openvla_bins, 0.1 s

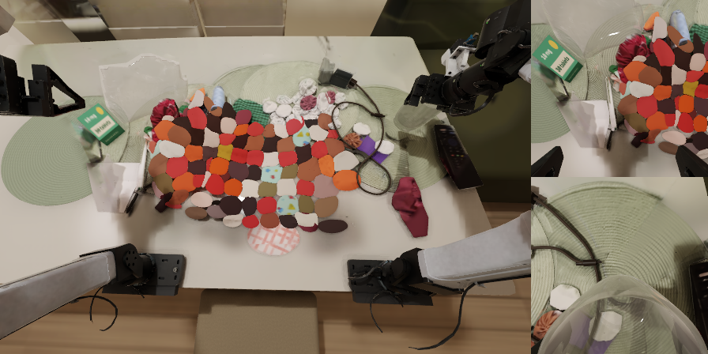R 421 -192 517, 12 -5 99, 96 25 -11, 84. L -355 -123 318, 1 -12 99, 100 3 -1, 95. Camera 559, -1 -35 -94

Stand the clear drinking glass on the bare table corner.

129 132 124 128 129 130 196 128 128 128 128 128 128 255
